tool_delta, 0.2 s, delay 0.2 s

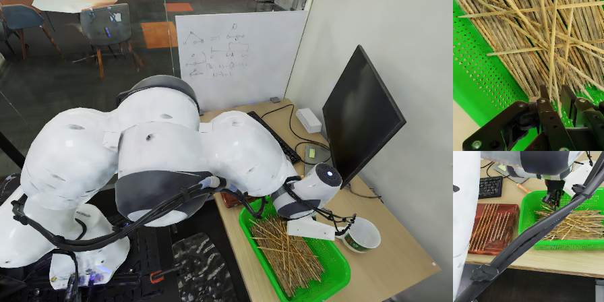R 281 765 350, 0 100 7, -99 0 11, 22. Camera 875, 4 74 67, 100 -6 0

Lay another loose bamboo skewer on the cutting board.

R501502500500500500499
